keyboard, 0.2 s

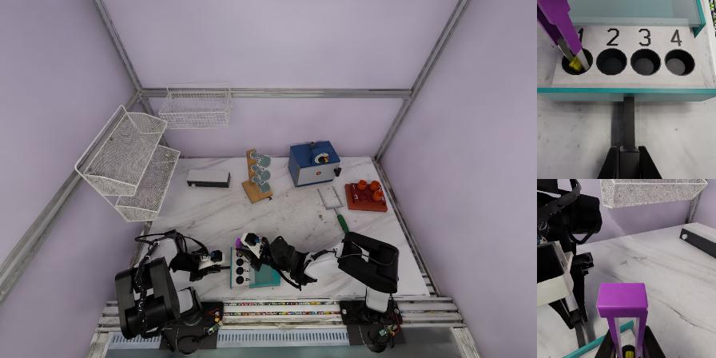R -94 776 309, -90 24 38, 39 0 92, 20. L -187 853 260, 68 73 6, 8 0 -100, 14. Camera 882, 1 78 63, 100 -1 0

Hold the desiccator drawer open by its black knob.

L> x6
